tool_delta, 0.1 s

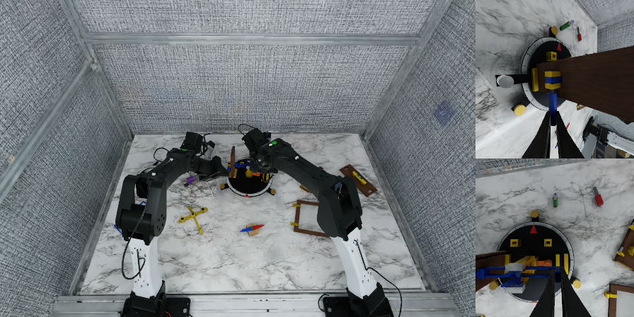R 102 774 591, 7 86 50, 99 -1 -14, 8. L -47 783 561, 69 69 22, 72 -69 -8, 10. Camera 885, 0 78 63, 100 0 0

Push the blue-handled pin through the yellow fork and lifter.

R499500500500500499492 L503498501501501501490
